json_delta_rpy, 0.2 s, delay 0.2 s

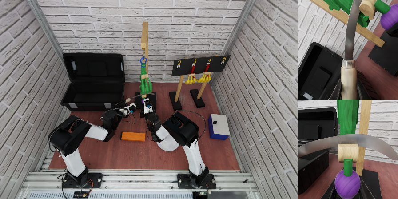R 431 -17 143, 96 29 5, 29 -96 2, 35. L 420 106 162, 96 -28 -5, -19 -51 -84, 22. Camera -140 -39 904, 62 -1 -79, 0 -100 1

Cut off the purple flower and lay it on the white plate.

{"right": {"position": {"x": -0.3, "y": -0.2, "z": -0.3}, "grip": 0.32}, "left": {"position": {"x": -1.7, "y": 0.7, "z": -6.6}, "rotation": {"roll": 0.9, "pitch": 1.2, "yaw": 0.1}, "grip": 0.00}}
